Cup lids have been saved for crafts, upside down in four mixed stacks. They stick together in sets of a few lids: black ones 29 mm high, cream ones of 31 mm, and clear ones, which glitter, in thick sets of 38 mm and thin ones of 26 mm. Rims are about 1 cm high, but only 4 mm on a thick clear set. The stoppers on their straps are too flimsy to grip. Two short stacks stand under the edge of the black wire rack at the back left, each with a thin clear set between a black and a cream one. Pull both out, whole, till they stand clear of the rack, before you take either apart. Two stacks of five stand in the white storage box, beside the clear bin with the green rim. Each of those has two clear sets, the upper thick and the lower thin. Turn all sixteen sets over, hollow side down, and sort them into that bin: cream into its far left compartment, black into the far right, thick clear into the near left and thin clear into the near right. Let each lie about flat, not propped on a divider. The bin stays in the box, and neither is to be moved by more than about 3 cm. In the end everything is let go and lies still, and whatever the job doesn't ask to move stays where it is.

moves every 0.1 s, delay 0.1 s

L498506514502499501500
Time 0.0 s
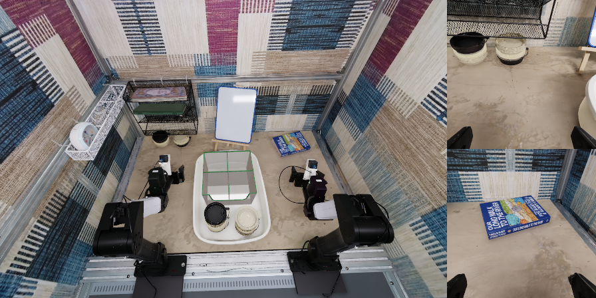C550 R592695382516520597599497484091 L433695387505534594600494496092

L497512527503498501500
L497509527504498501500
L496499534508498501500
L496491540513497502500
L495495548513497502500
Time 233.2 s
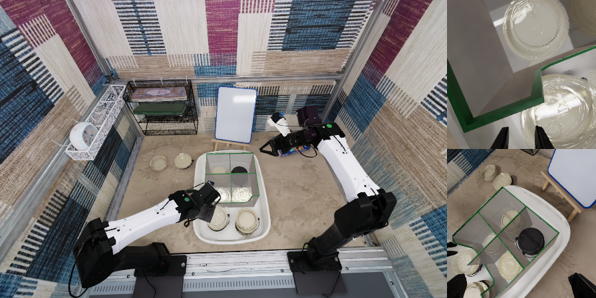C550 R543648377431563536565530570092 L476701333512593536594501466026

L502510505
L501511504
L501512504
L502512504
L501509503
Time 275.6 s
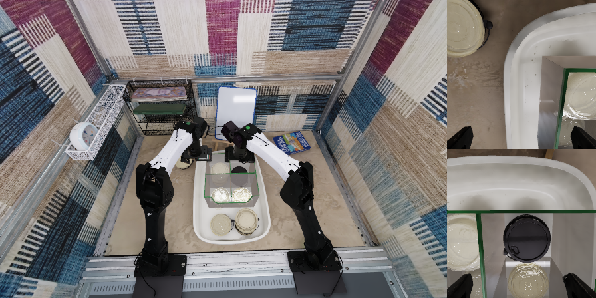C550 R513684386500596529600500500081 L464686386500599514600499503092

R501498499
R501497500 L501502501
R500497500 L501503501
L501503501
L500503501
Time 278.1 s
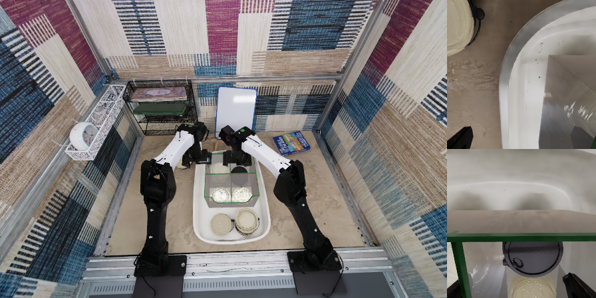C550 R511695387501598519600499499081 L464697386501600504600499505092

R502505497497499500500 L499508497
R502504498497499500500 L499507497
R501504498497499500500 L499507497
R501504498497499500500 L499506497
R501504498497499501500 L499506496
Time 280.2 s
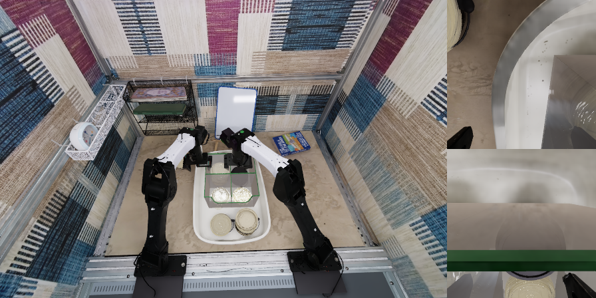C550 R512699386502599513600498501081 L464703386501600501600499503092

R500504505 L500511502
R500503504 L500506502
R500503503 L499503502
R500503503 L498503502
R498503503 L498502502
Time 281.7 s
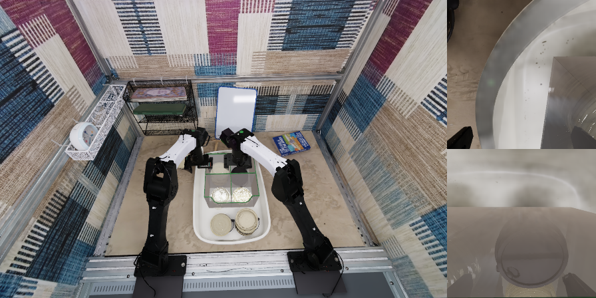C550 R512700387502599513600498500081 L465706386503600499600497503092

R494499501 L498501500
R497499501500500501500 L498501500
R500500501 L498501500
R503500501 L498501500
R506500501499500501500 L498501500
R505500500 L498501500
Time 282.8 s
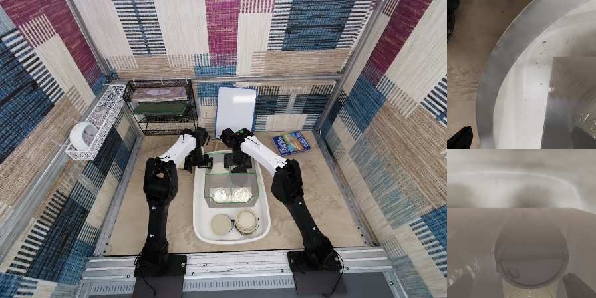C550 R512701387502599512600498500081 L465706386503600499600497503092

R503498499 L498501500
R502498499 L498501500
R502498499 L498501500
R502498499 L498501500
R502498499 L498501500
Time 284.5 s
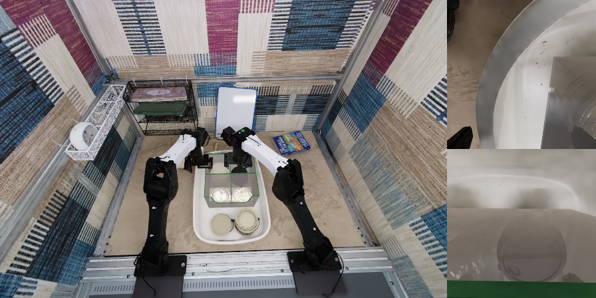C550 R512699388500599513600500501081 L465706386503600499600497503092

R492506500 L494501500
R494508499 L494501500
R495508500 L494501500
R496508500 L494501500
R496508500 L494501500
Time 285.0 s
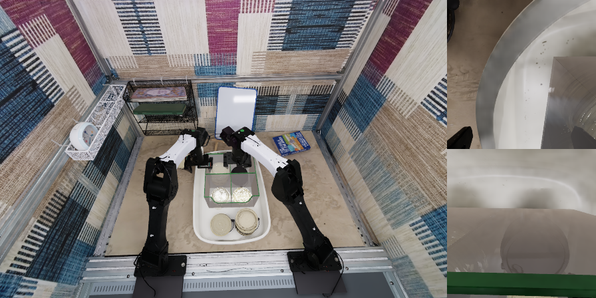C550 R511698388499599513600501501081 L465706386503600499600497503092

R496508500 L494501500
R497507500 L494501500
R498504500 L494501500
R498504500 L494501500
R498504500 L494501500
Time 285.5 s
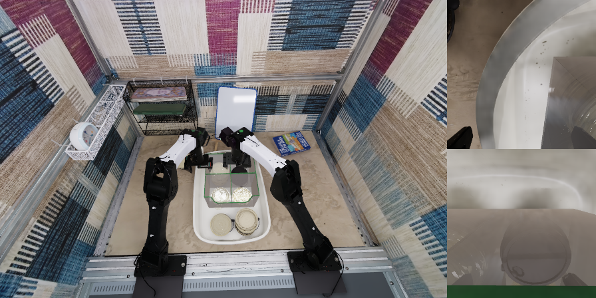C550 R511699388501599513600499500081 L465706386503600499600497503092

R498504500 L494501500
R498504500 L494501500
R498503500 L494501500
R498503500 L494501500
R497503500 L494501500
R498502500 L494501500
R498502500 L494501500
R498502500 L494501500
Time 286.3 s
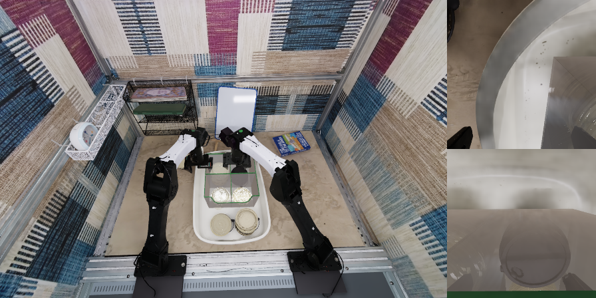C550 R511700388502599513600498500081 L465706386503600499600497503092

R498502500 L494501500
R498502499 L494501500
R498502500 L494501500
R498502500 L494501500
R498502500 L494501500
R499502500 L494501500
R499502500 L494501500
R499502500 L494501500
R499502500 L494501500
L494501500
L494501500
L494501500
L494501500
L494501500
R500501499 L497501500
R502501498 L499500500
R503501497 L499497500
R503499496499499501500 L499495500
R503497496 L499492500
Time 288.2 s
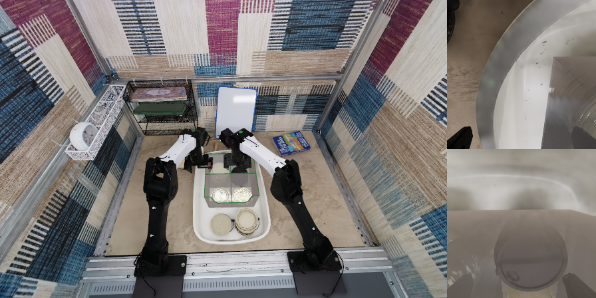C550 R512701388503599514600497499080 L465706386503600499600497503093

R504496495 L499489501
R505496495 L499490496
R505496495 L500491490
R505494495 L501491486
R503488498 L500491484
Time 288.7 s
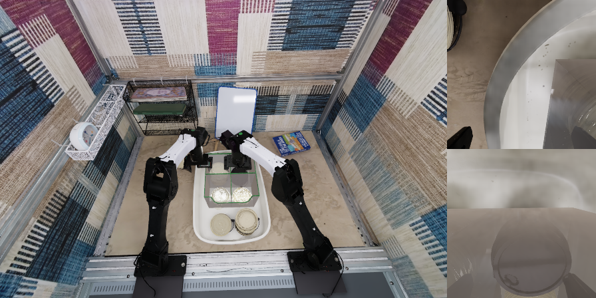C550 R512703387503599512600497500080 L464706386501600501600499503093

R503487498 L500492481
R504486498 L501492479497501499500
R504487499 L501492477497502499500
R505487499 L501493476496503500500
R505487500 L502493478495503500500
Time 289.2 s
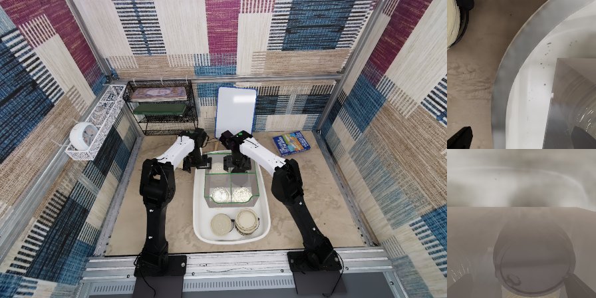C550 R512704386502599511600498501080 L463705384502600504600498506093

R505487501 L502493481495503500500
R505489501 L503494481495503500500
R504493501 L503494481495503500500
R502498501 L502494481495503500500
R501500502 L503494481494503500500
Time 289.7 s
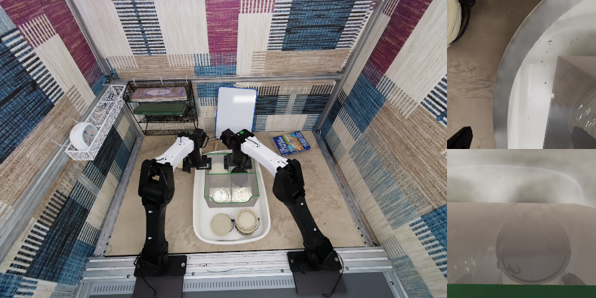C550 R512701386501599512600499501080 L463705384502600505600498506093

R501500502 L503494481494503500500
R501500502 L502493481494503500500
R500500502 L503494481494503500500
R500500502 L502494482495503500500
R500500502 L502494482495503500500
R500500502 L503494483495503500500
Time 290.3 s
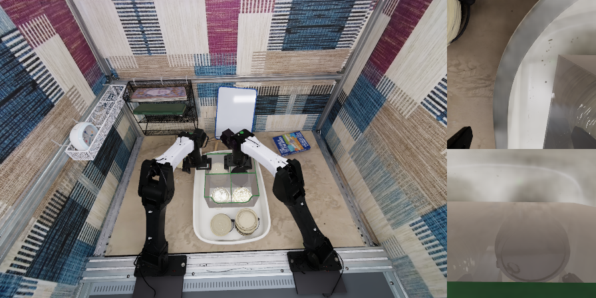C550 R512700385501599511600499501080 L463705384502600504600498505093

R500500502 L503494486496502500500
L503494489497502500500
L503494491
L502494494
L502494498
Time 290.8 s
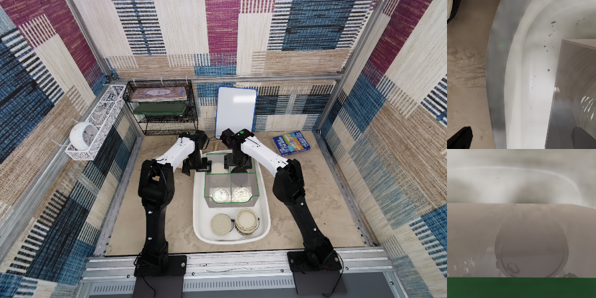C550 R512700386501599512600499501080 L463705380500600499600500503093

L502494501
L502494502
L502494502
L502494502
L502495504
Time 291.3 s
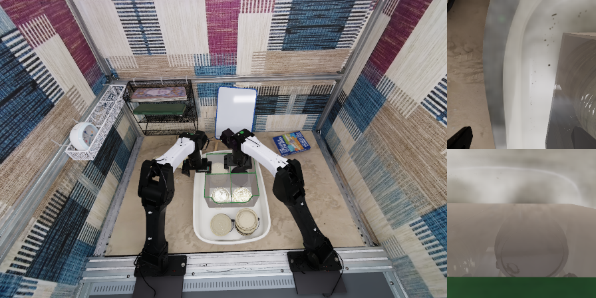C550 R512700386501599512600499501080 L463705378500600497600500503093

L502496505
L502498506
L502498506
L502498506
R502502502498500500500 L502500507
R503503505497500500500 L502503507
R503507504496500500500 L502504507
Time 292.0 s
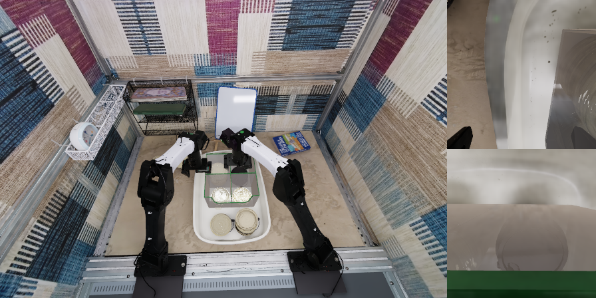C550 R512699387500599514600500501080 L463704378501600497600500503093

R504517499494500498500 L502506507
R504524493492499497500 L502506507
R502524492492499498500 L502506506
R501520493493499499500 L502506504
R501518493493499499500 L502506503
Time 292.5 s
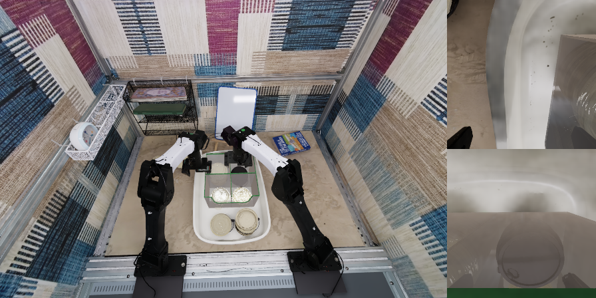C550 R513699389500599514600500500080 L463704379501600499600500503093

R501518493494499499500 L502506505
R502518493494499499500 L502506506
R502517494494499499500 L501506508
R501515494494499499500 L501506510
R501513496496499499500 L501506511
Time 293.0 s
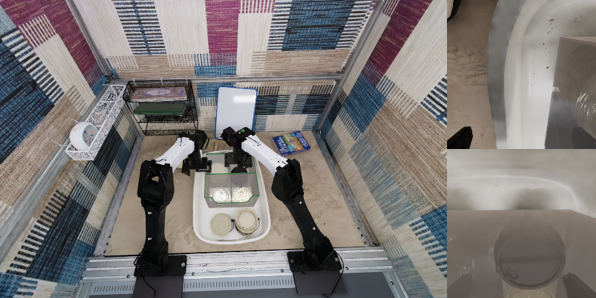C550 R513701388500599511600500500080 L463703381501600501600499503093

R500509497497499499500 L501509510
R500504497 L501512508497500501500
L501515507496500501500
L501516507495500501500
L500515507496500501500
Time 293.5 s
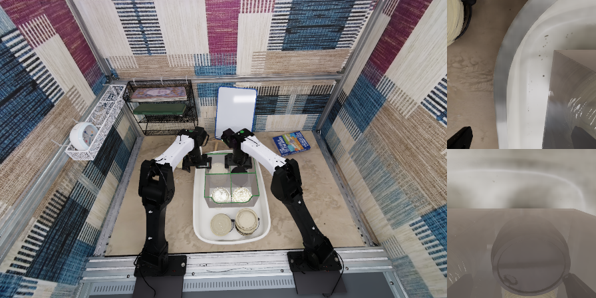C550 R513703388501600509600499500080 L464702384501600503600499503093

L500515505496500500500
L499514502496500500500
L500514501496501500500
L501514501496501500500
L502514502496501500500
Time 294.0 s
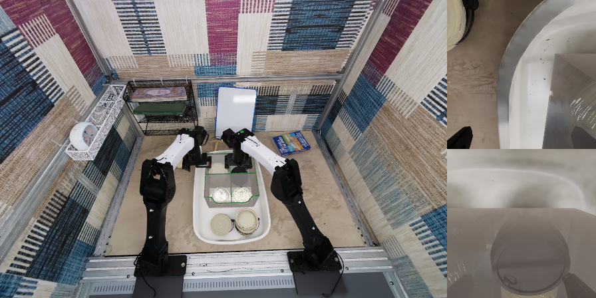C550 R513703387501600508600499500080 L463702385501600503600499504093

L502514502496501500500
L501513501497501500500
L501508499
L501502499
hold
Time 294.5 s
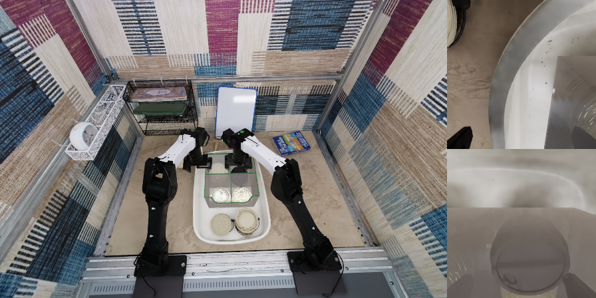C550 R513703387501600508600499500080 L464705386501600500600499503093

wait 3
R499500500 L501502500
R497500499 L503503501
R495500500501500501500 L505502501500499499500
R494500500 L506503501500499498500
R493500500502500503500 L508503501
R491501500502500503500 L509503501500500498500
R492500500502500503500 L507503500
R494499500 L506502500
R495499499 L506502500
R495498499 L506502499
R495498499 L506502500
R495498499 L506502500
R496497499 L506501499
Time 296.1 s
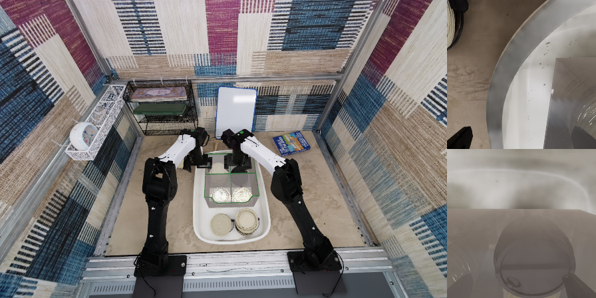C550 R512704388499600509600501501080 L464706386501600500600499503093

R496496499 L505500499
R496494499 L505497499
R497491499 L505495499
R497488498502500501500 L505492499
R496485498 L505489499
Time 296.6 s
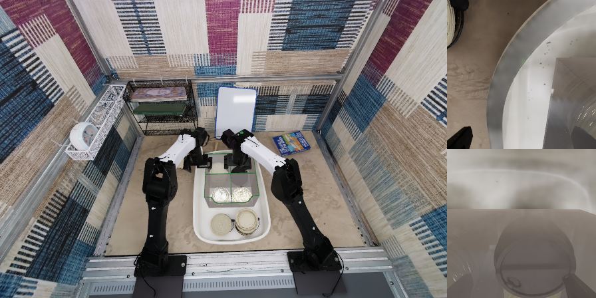C550 R512704388499600509600501500080 L464706386501600500600499504093

R496483498503500501500 L505486499
R496480498504500502500 L505484499
R496477499504500502500 L505483500
R496475499505500503500 L505483500
R496476500505500503500 L505486500
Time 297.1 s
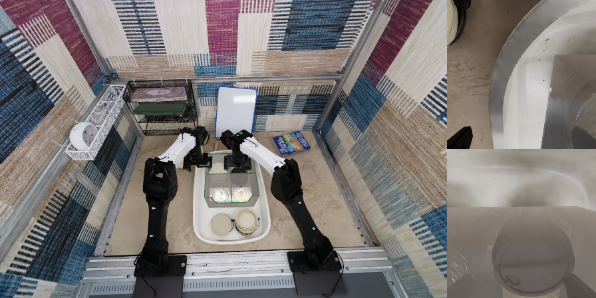C550 R512704387502600509600498500080 L464703385501600499600499504093

R496476500505499504500 L504489500
R495477501504499504500 L504491500
R495479502504500504500 L503491500
R495479503504500504500 L503491501
R494479503504500504500 L502492501
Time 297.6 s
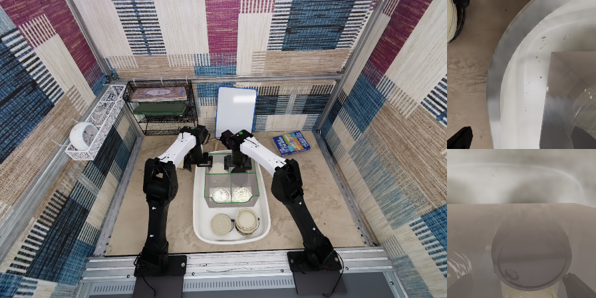C550 R512703386502599510600498500080 L465702385502600499600498504093

R495480503504500504500 L502493501
R495484503504500504500 L501495501
R497490501502500503500 L500495501
R502498502 L496496502
R505505502 L493497502
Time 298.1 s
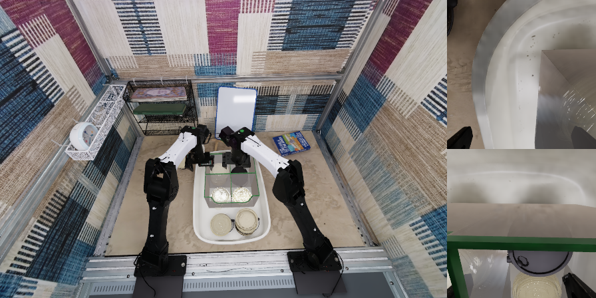C550 R510696386497599515600503501080 L467701385504600499600496502093

R505507502 L493497502
R504507501 L495497501
R503507500 L496497501
R503506500 L496497501
R503506500 L497497500
R503506500 L497497500
R502506500 L498498500
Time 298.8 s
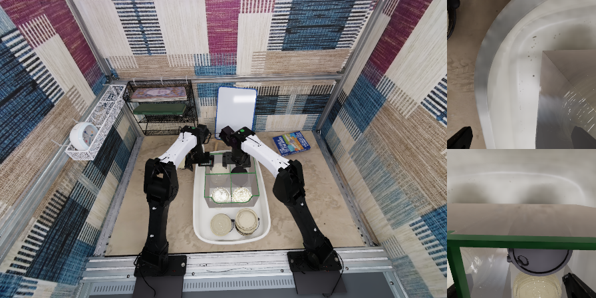C550 R510696386497599515600503501080 L467701385504600500600496502093

R502506499
R501506499
R501506499 L500502499
R501506499
R501504499
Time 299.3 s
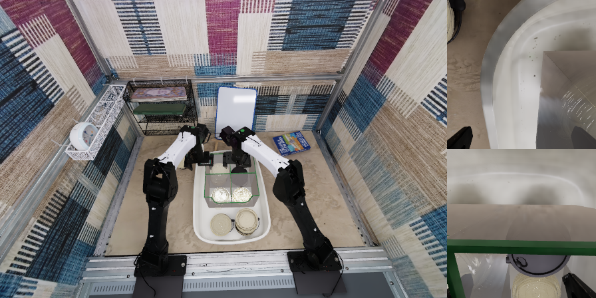C550 R510697386497599514600502500080 L466700385503600500600497503093

R501502499
hold
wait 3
R502501500501500499500 L496503499
R505503500501500498500 L492505500498500501500
R505504500 L491509500497500501500
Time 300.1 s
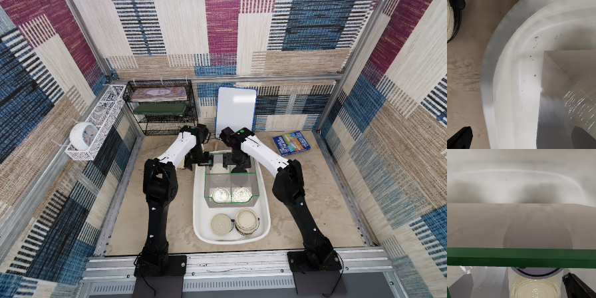C550 R511698386499599512600501500080 L466701385503600500600497503093

R504500503503499499500 L493511502497500501500
R502497505504499500500 L496515501496501501500
R501495506504500500500 L499519500494502501500
R501493503 L500519499494502501500
R500491502 L500518500495502501500
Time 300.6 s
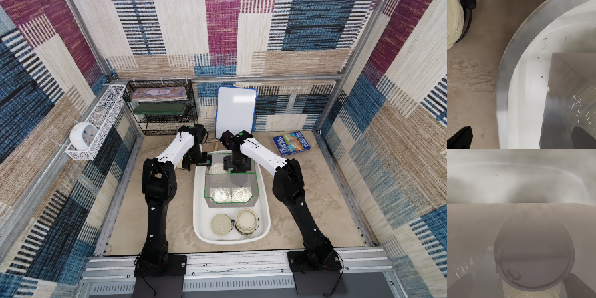C550 R512703385501599511600499500080 L464702385503600498600497504093

R498491502 L500513500496501501500
R496491502 L500510500497501500500
R494491502 L500510500497501500500
R493491502 L500510500497501500500
R492492502 L501509500497501500500
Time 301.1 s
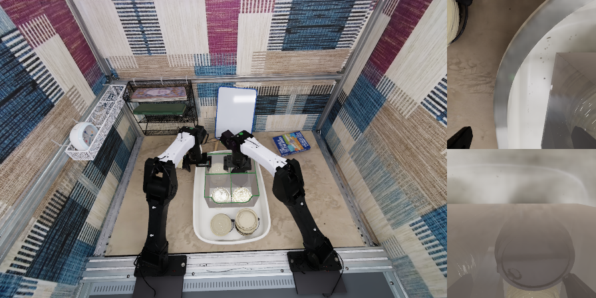C550 R512702386501599512600499500080 L463704385502600496600498504093

R492494501 L501506500
R493495500 L501502500
R493495499
R492494499
R492494499
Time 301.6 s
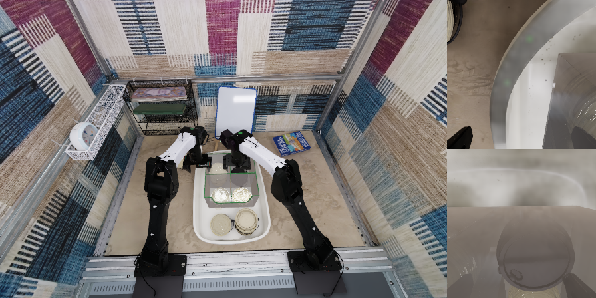C550 R511702387502599511600499499080 L463705385502600495600498503093

R492494499
R492494499
R496495500
R500496502
R503497503
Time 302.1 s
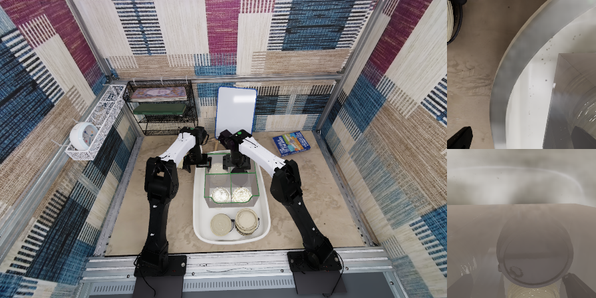C550 R511701386503599512600497499080 L463705385502600495600498503093

R505498504
R508496506
R509492507502499503500
R506489506503499503500
R506488506503499503500
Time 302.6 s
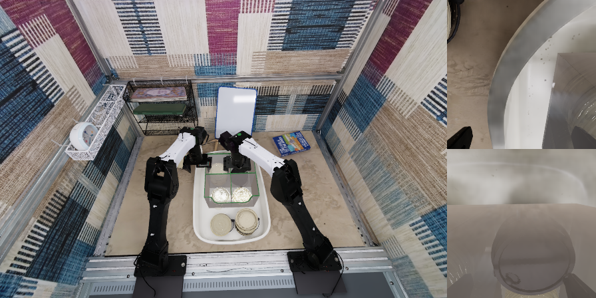C550 R512704386504599511600496500080 L464705385502600494600498503093

R506488505502499503500
R506488505502499503500
R506491505502500503500 L500501500
R506493505502500503500 L500503500499500501500
R505497505 L500504500
